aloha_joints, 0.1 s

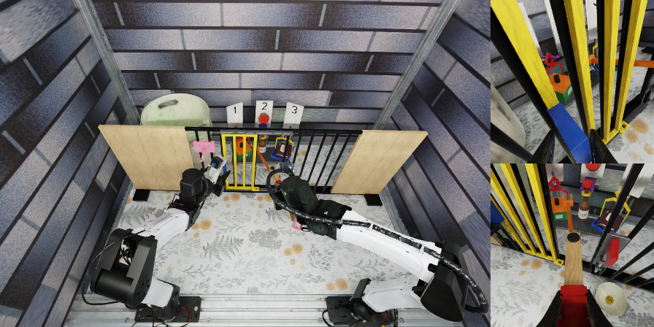R joints 51 78 62 -19 31 17, 322 -54 233, 84 22 -50, 27 -96 3, 23. L joints -16 83 40 30 16 14, 412 139 199, 83 -52 -21, -55 -81 -19, 34. Camera -128 70 886, 64 -1 -77, 0 -100 1
[-0.277, 1.446, 0.704, 0.529, 0.271, 0.246, 0.36, 0.884, 1.354, 1.077, -0.326, 0.534, 0.290, 0.24]

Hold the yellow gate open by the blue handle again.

[-0.271, 1.438, 0.706, 0.535, 0.250, 0.246, 0.35, 0.937, 1.397, 1.193, -0.432, 0.654, 0.380, 0.00]
